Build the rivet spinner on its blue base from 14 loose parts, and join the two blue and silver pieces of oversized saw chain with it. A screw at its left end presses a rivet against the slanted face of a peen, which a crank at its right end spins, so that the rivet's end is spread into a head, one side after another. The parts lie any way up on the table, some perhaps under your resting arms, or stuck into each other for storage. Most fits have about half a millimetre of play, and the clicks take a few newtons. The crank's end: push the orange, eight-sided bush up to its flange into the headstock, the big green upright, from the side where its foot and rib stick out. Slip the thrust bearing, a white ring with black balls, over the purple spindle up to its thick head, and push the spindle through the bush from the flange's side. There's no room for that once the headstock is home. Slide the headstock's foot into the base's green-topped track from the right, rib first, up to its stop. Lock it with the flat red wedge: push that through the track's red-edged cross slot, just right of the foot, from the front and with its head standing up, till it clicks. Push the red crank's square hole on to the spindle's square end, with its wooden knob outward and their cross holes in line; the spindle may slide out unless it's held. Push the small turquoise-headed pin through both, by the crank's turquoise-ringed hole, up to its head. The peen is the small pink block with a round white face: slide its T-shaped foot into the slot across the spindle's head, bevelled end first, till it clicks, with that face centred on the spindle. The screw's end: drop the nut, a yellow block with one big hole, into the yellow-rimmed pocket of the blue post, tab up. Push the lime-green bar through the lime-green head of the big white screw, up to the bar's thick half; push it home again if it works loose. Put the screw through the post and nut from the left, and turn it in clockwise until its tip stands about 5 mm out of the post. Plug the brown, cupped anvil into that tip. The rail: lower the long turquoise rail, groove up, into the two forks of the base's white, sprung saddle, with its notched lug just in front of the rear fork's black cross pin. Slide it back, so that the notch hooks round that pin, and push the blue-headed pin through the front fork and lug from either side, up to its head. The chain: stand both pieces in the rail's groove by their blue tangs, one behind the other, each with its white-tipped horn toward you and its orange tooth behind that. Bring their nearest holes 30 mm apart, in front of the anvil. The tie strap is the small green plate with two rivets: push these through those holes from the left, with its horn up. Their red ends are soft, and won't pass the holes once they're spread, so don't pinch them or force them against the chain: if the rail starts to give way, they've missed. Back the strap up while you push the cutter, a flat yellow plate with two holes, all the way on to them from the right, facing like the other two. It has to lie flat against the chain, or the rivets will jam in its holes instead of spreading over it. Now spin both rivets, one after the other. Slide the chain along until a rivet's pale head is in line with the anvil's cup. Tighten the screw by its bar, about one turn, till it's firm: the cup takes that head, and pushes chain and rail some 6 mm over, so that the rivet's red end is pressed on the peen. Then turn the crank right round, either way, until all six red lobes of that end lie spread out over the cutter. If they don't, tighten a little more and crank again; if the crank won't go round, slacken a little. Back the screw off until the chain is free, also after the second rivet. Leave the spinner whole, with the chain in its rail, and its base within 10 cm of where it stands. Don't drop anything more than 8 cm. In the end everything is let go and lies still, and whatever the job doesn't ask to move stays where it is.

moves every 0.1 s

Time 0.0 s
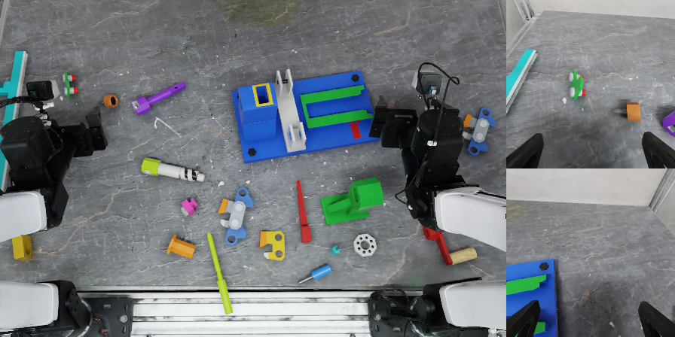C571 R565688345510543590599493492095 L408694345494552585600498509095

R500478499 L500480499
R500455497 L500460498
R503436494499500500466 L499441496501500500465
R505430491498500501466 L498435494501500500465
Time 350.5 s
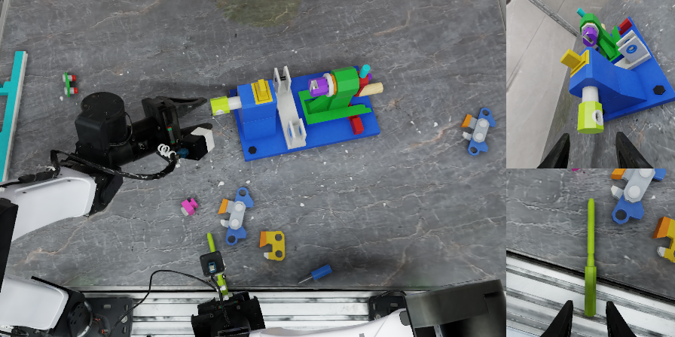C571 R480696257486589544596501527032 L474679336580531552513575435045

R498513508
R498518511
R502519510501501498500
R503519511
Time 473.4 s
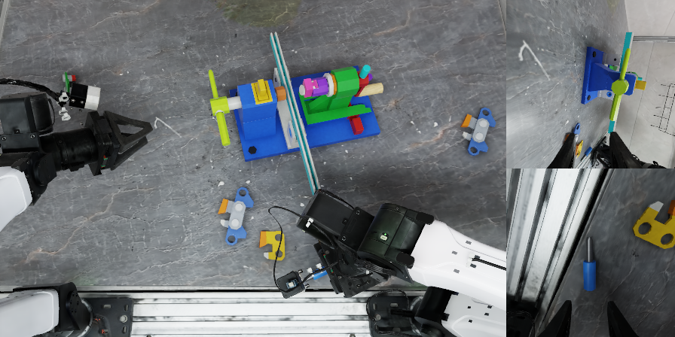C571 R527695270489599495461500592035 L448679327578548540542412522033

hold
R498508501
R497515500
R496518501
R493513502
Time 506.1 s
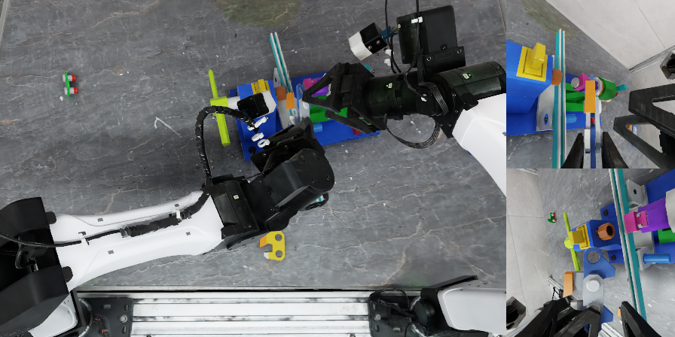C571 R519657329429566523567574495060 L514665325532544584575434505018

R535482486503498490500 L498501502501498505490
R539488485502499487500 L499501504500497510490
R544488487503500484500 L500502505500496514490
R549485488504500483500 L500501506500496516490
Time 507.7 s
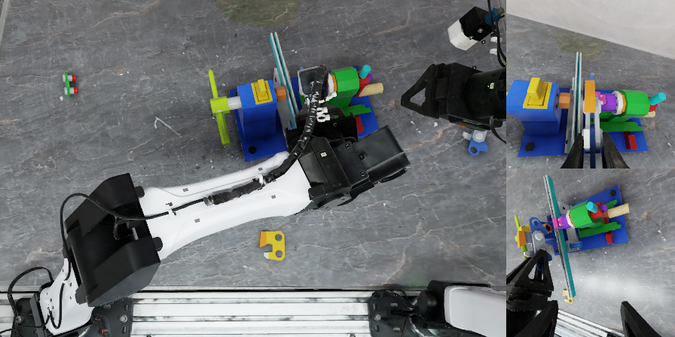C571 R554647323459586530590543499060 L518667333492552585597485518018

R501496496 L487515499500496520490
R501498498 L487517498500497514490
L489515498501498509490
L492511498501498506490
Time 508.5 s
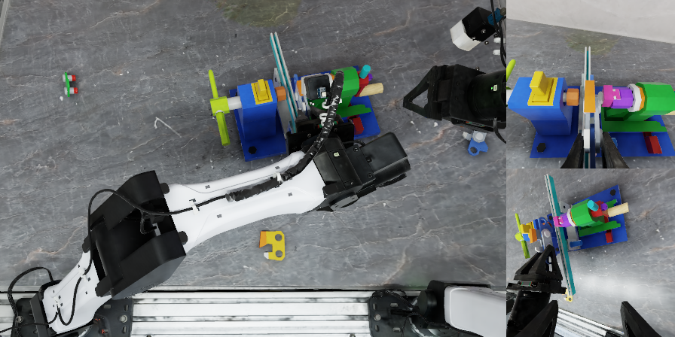C571 R554646322460586530591542500060 L516673333484552584598497520018

L495516499502499504490
L496511500502499504490
L496507500502499504490
L495506500502499504490
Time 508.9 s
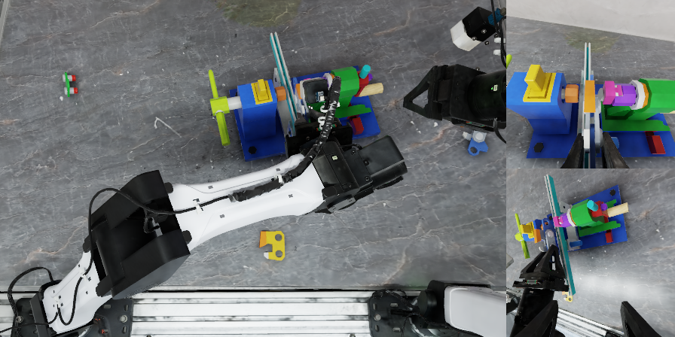C571 R554646322460586530591542500060 L516675333485551584598496520018

L494506499501499505490
L494506499501499505490
L494505499501499505490
L495505499501499505490
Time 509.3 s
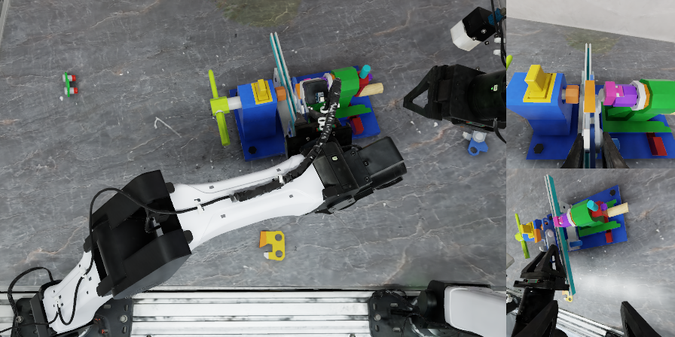C571 R554646322460586530591542500060 L516675334484550585598497521018

L495505498500499504490
L497503498
L498501498
hold
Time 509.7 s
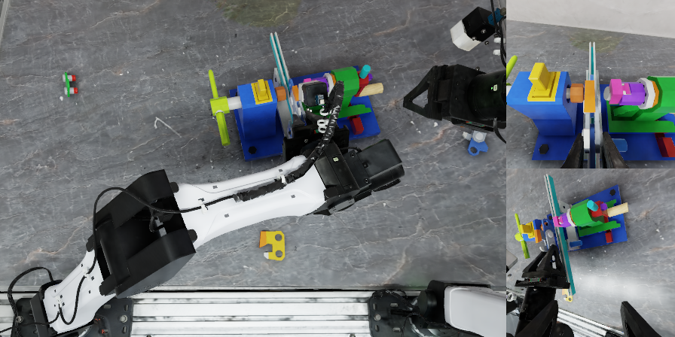C571 R554647322460587530591542500060 L514677333481550585598500521018

hold
hold
hold
hold
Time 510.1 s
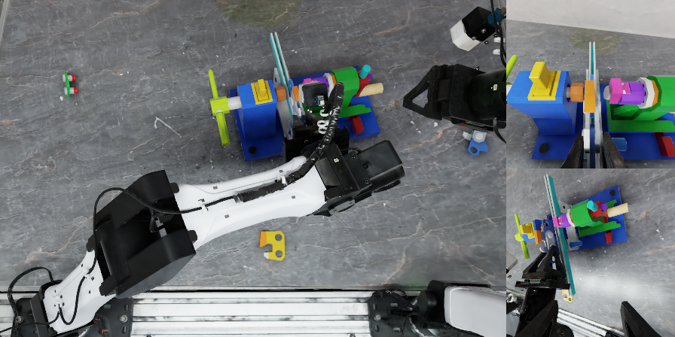C571 R554647322460586530591542500060 L514677333481550585598500522018

hold
L501501501
L501504501499500499490
L501504501
L501504501
L501503501
L502503501
L501503501
L501503501
L501502501
L501502500
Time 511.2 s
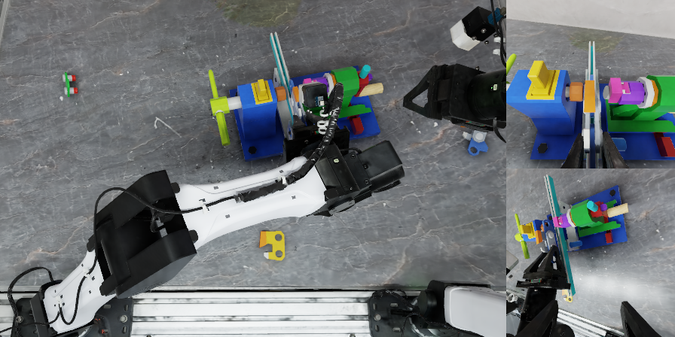C571 R554647322460586530591542500060 L515677333481550585598500522018

L501502500
hold
hold
hold
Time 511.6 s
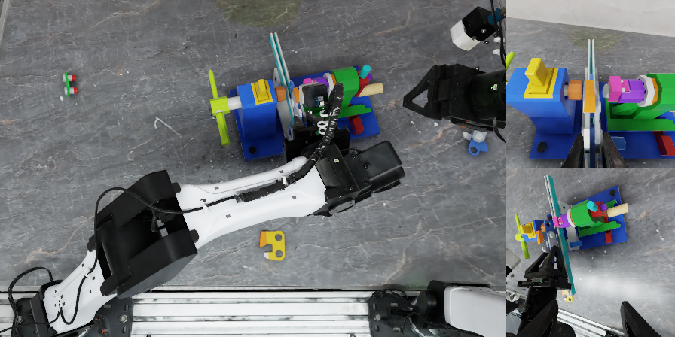C571 R554647322460586530591542500060 L515678333482551584598499521018

hold
L500501500
L500503500
L500503500
L500503500
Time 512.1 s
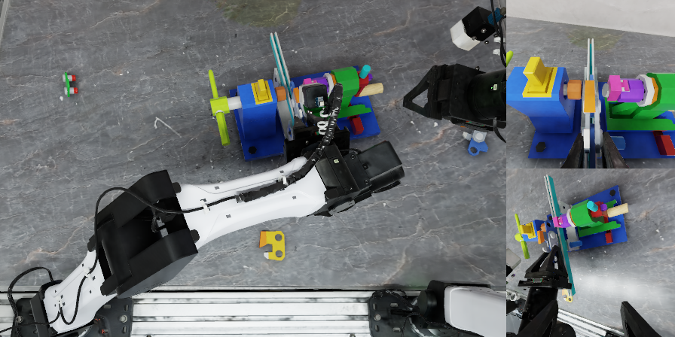C571 R554647322460586530591542500060 L515678333482551584598499521018

L500502500
L499501500
L499501500
hold
hold
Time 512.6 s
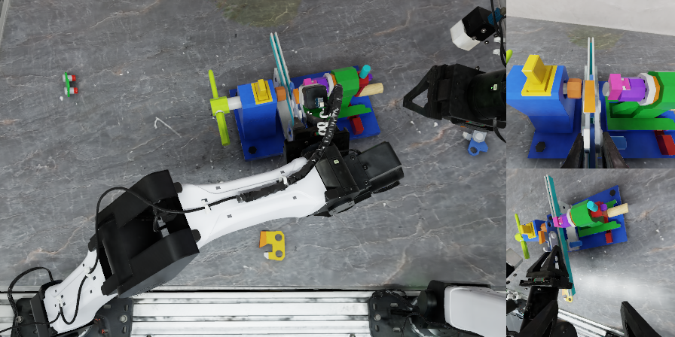C571 R554647322460586530591542500060 L515679333482551584598499521018

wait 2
L500502500500500500506
L500505500
L500505500
L500507500
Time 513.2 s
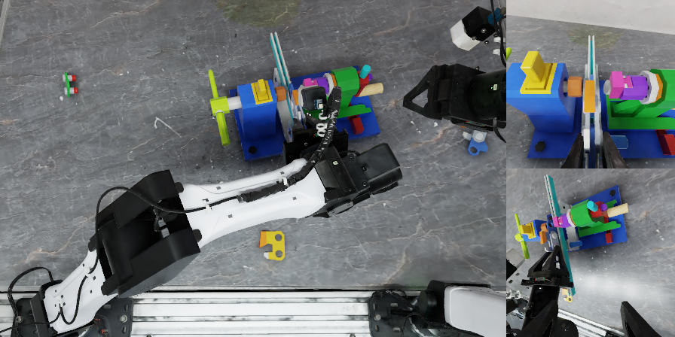C571 R554647322460586530591542500060 L515680333482551584598499521018

L501508500
L501508500
L501506500
L500503500
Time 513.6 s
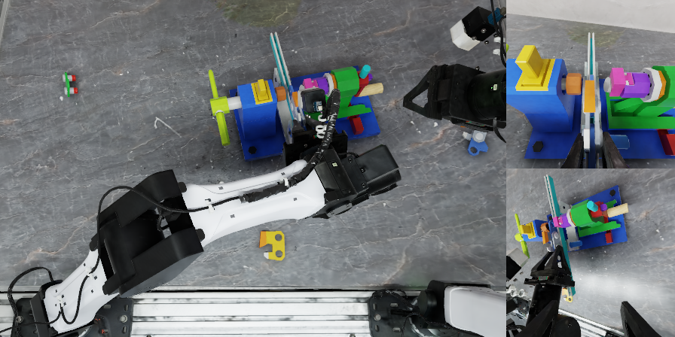C571 R554647322460586530591542500060 L515681333482551584598499521018

L500503500
L500503500
L500503500
L500502500
L500502500
L500502500
L500502500
L500502500
L500502500
L500502500
L500502500
L500502499
L500502499
L500502499
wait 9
R506507502499507499513 L500502500499500501523
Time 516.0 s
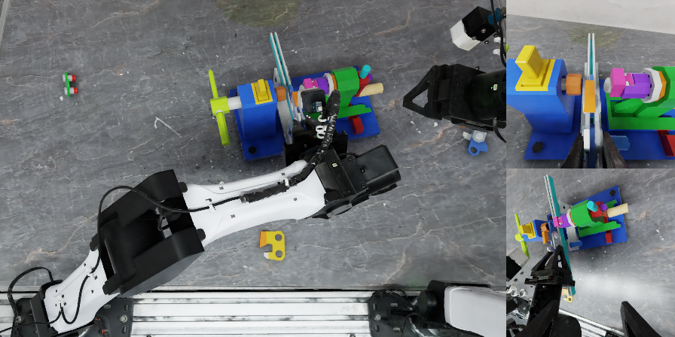C571 R554647322460586530591542499063 L515682333482550584598499521022

R512513505497515499513 L500502500499500501523
R518520507495521498507 L500499500500500500514
R522523507494525496500 L499491501
R524522508495526495500 L501482493
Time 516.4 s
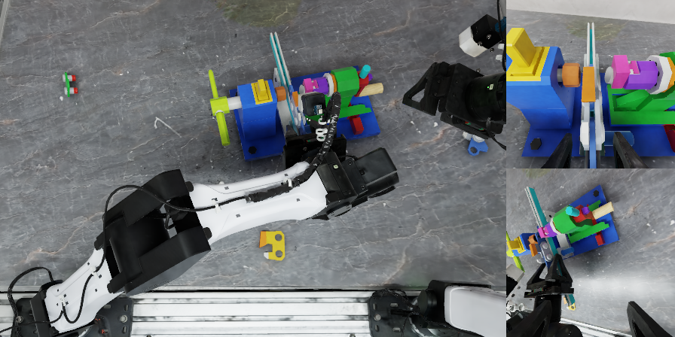C571 R557652324465588532589542481073 L515685333481552583598501521040

R525521509495527495500 L503477484
R526521509495528495500 L505472477
R526521509495528495500 L509466472503500498500
R526523509494528495500 L506468481504500497500
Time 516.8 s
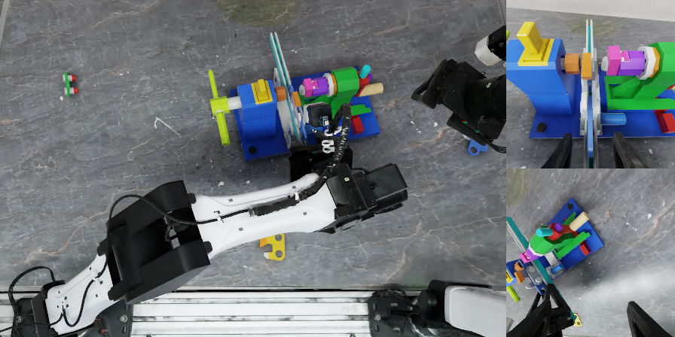C571 R563657327476591534582538458073 L517682325483553583598501520040

R527525509494529495500 L500475491504499498500
R527527509493529494500 L495481499504498499500
R527527508493529494500 L495480503504498499500
R528526508493529494500 L497480504504498498500
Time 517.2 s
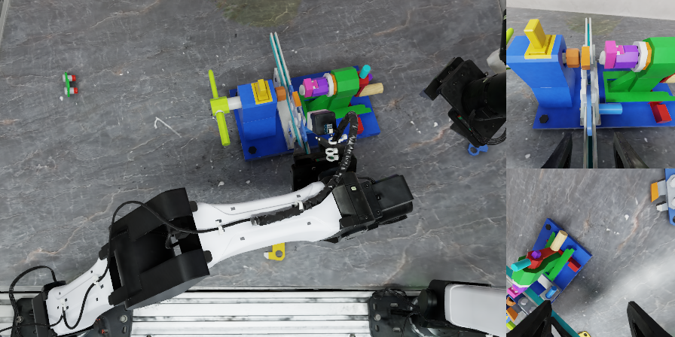C571 R569664330486594533569533435073 L517682323482554583598502520040

R528525507493529494500 L498480504504498498500
R529525506493529494500 L499480504504499498500
R528525505493529494500 L500483504504499498500
R528525504493529493500 L499488503502500498500
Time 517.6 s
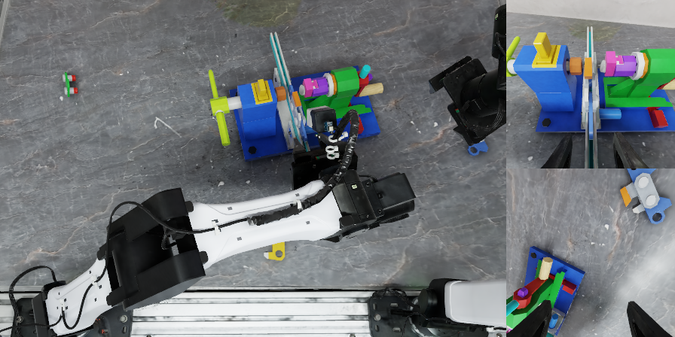C571 R575671333496596528550526418073 L517678323482551584598500521040

R528525504493528493500 L500493502
R528524504493528493500 L500497501
R529522505494529493500
R529519506494529492500 L501503500
